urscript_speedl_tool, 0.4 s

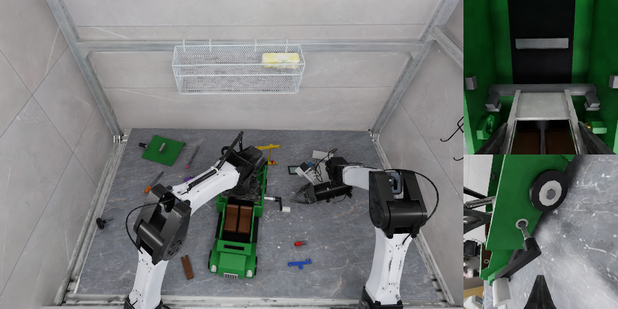R 211 844 481, -88 48 -1, 44 81 38, 0. L 28 800 476, 4 97 26, 99 0 -13, 70. Camera 899, 0 78 63, 100 0 0

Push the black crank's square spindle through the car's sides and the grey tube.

speedl(in_tool([0.003, 0.001, 0.017, 0.00, 0.00, 0.00]), a=5) # right
rq_move(255) # right
speedl(in_tool([0.000, 0.000, 0.000, 0.00, 0.00, 0.00]), a=5) # left
rq_move(174) # left
